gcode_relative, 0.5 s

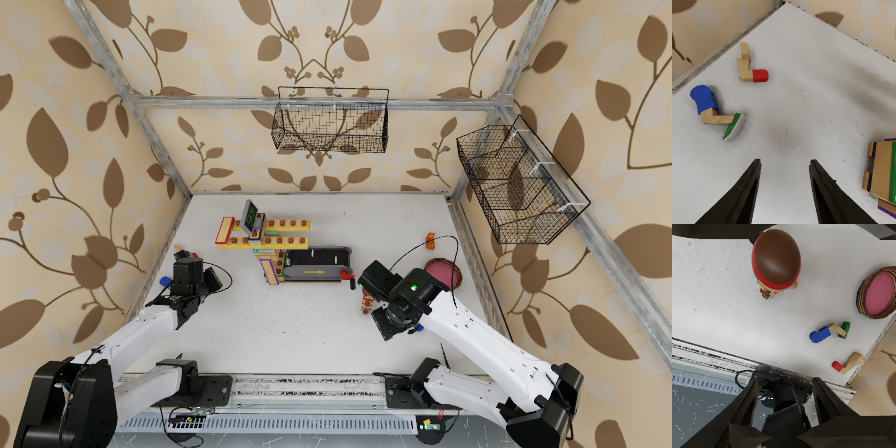R 134 -221 175, 18 -9 -98, 41 -90 16, 58. L 292 333 89, 67 23 -70, 47 -87 16, 53. Camera -112 -76 867, 63 1 -78, 1 -100 0

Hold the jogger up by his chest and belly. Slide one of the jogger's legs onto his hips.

T1 G91 G1 X24.3 Y31.7 Z-39.6 A-2.5 B-22.4 C-13.2 S57.9
T2 G91 G1 X9.6 Y97.7 Z-16.1 A-0.3 B4.5 C22.6 S52.9
